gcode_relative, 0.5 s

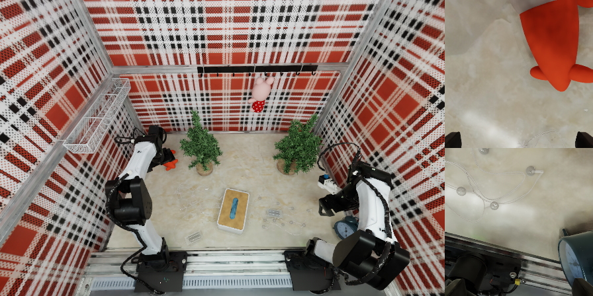R 149 -379 170, -3 8 -100, 25 -96 -8, 80. L 394 358 153, 26 18 -95, 54 -84 -1, 87. Camera -121 55 879, 65 0 -76, -1 -100 0

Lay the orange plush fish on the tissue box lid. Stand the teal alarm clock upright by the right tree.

T1 G91 G1 X-33.6 Y-71.5 Z-20.7 A-2.0 B1.2 C2.2 S80.4
T2 G91 G1 X69.9 Y21.9 Z-29.4 A-0.5 B-1.5 C8.6 S87.2
